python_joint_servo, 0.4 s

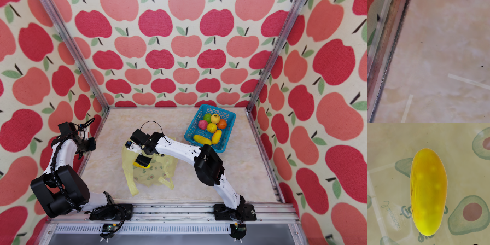R joints 61 125 111 -51 -5 -10, 242 163 127, 13 40 -91, 95 -30 0, 72. L joints 32 79 60 -42 7 13, 299 464 152, 46 15 -88, 29 -96 -1, 28. Camera -129 -59 879, 64 1 -77, 0 -100 -1
right.servo_j([1.067, 2.181, 1.939, -0.896, -0.079, -0.179])
right.gripper.move(0.072)
left.servo_j([0.556, 1.385, 1.040, -0.728, 0.121, 0.218])
left.gripper.move(0.028)

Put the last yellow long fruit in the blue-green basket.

right.servo_j([1.082, 2.280, 1.941, -0.809, -0.066, -0.169])
right.gripper.move(0.073)
